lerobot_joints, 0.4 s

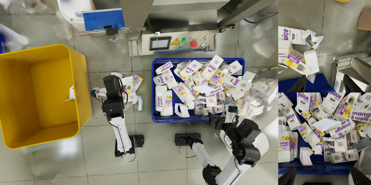R joints -13 77 97 -85 -6 -12, 271 -264 314, 45 1 -89, 1 -100 0, 95. L joints 10 118 133 -85 -3 -90, 440 311 261, 33 12 -93, 92 16 35, 65. Camera 476 221 1063, -11 -6 -99, 0 -100 6
{"right_j1.pos": -13.0, "right_j2.pos": 76.8, "right_j3.pos": 97.5, "right_j4.pos": -84.8, "right_j5.pos": -5.8, "right_j6.pos": -11.9, "right_grip.pos": 100, "left_j1.pos": 10.0, "left_j2.pos": 118.0, "left_j3.pos": 133.3, "left_j4.pos": -84.9, "left_j5.pos": -3.4, "left_j6.pos": -89.6, "left_grip.pos": 68}

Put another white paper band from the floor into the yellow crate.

{"right_j1.pos": -13.0, "right_j2.pos": 76.8, "right_j3.pos": 97.5, "right_j4.pos": -84.8, "right_j5.pos": -5.8, "right_j6.pos": -11.9, "right_grip.pos": 100, "left_j1.pos": 9.8, "left_j2.pos": 121.4, "left_j3.pos": 130.7, "left_j4.pos": -87.8, "left_j5.pos": 2.7, "left_j6.pos": -93.9, "left_grip.pos": 69}
